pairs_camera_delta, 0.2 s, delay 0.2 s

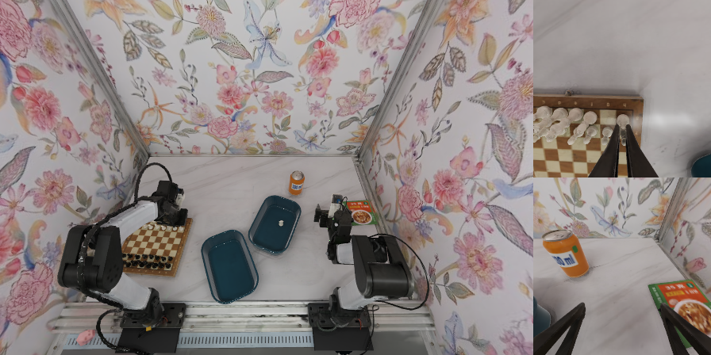R 261 123 925, 9 -51 86, 100 5 -8, 95. L -353 178 924, -1 38 93, 100 6 -1, 10. Camera 882, 1 -63 -77

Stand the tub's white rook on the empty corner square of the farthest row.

R: position x=+0 y=+0 z=+0 rotation rx=+0.1 ry=-0.1 rz=+0.1 | L: position x=+2 y=+4 z=+6 rotation rx=-1.0 ry=+1.0 rz=-0.1 grip=-4
